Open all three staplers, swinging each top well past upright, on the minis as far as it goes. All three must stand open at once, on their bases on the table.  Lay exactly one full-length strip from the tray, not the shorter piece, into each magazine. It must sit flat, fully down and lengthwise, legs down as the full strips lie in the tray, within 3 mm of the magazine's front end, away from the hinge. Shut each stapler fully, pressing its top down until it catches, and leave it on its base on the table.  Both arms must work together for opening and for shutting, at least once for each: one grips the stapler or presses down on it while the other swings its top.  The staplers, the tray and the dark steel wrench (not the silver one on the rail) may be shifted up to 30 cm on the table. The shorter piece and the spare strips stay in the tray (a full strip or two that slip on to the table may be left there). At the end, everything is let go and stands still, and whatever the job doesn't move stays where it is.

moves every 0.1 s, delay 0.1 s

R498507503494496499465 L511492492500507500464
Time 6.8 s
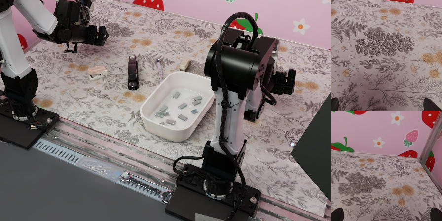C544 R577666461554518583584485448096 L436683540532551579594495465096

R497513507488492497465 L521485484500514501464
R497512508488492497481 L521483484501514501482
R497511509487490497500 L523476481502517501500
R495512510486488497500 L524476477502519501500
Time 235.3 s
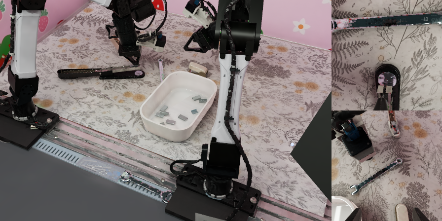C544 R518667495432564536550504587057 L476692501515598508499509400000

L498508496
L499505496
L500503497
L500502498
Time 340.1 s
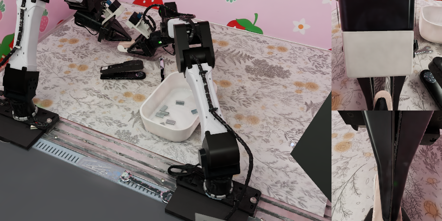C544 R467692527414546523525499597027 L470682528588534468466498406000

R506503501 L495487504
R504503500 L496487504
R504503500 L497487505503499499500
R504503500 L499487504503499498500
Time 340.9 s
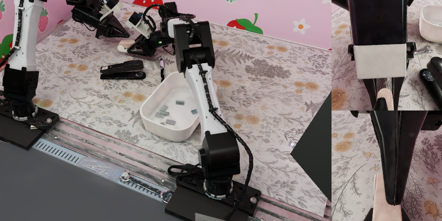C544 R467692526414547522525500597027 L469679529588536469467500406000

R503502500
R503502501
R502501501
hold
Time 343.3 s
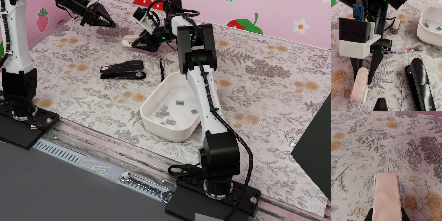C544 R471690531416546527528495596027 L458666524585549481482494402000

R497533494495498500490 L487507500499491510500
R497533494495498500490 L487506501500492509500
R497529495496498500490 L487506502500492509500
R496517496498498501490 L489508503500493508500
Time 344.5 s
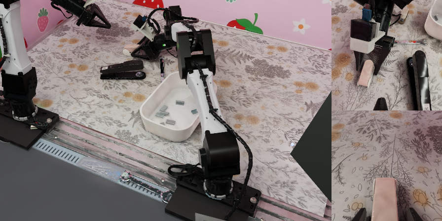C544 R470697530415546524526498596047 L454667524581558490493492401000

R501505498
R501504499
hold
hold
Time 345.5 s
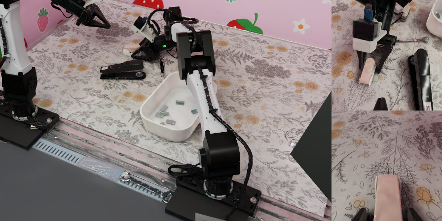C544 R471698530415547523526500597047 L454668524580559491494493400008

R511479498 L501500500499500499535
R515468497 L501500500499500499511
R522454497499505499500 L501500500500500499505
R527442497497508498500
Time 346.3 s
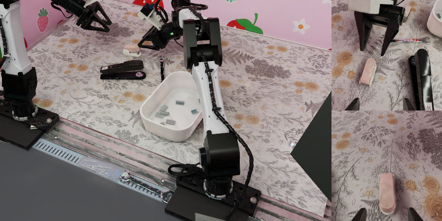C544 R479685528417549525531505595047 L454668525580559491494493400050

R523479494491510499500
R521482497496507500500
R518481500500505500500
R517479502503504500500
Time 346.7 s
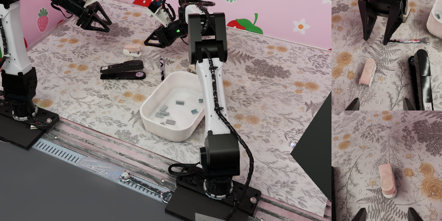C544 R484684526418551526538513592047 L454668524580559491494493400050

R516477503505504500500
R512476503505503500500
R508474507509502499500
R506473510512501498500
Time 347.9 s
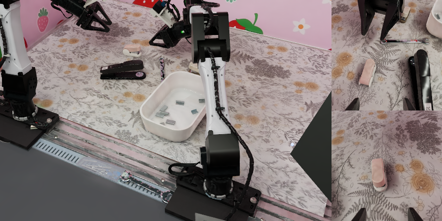C544 R488684528420551530538506592047 L454668524581559491494493400050

R504480504506501499500
R503488502503501500500
hold
R500509498
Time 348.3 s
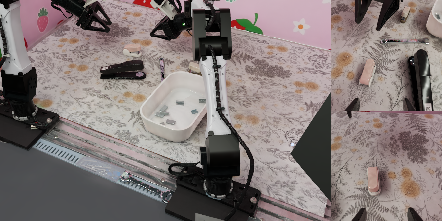C544 R490676530420549535540499592047 L454668524581559491494493400050

R499512497497500500500
R499509498
R499506499
R499504500
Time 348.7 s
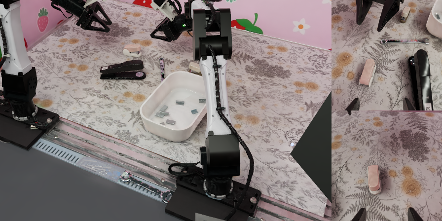C544 R490677529421550535540500592047 L454668524581559491494493400050

R499504500
R499504500
R499504500
R499504500
R499504500
R499504500
R499504500
R499504500
R499503500
R499503500
R499503500
R499503500
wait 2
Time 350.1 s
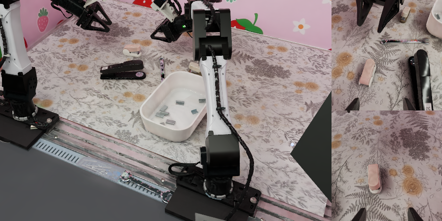C544 R490678529421550534540501592047 L454668524581559491494493400050

hold
hold
hold
hold
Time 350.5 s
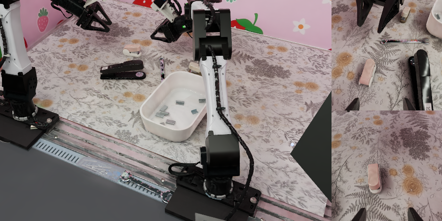C544 R490679529421550534540501592047 L454668524581559491494493400050

hold
hold
hold
hold
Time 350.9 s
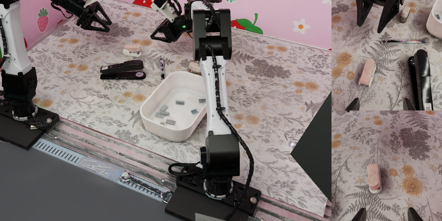C544 R490678529421550534540501592047 L454668524581559491494493400050

hold
hold
hold
hold
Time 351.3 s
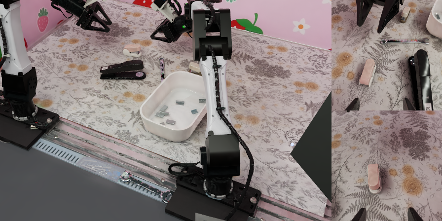C544 R490678529421550534540501592047 L454668524581559491494493400050

done
